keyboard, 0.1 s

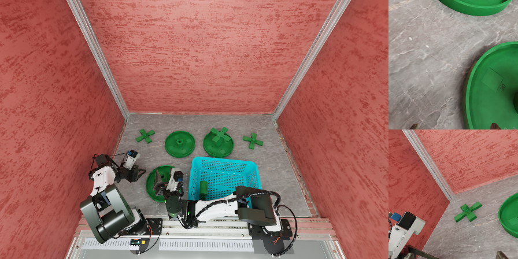R -131 660 293, -36 -2 93, 81 49 33, 67. L -289 788 365, 49 70 52, 83 -19 -52, 57. Camera 878, 0 77 63, 100 0 0

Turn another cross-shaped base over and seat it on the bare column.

R> d8 r6 w1 k1 q3 j6 L> a7 r9 w25 i1 q5 j2
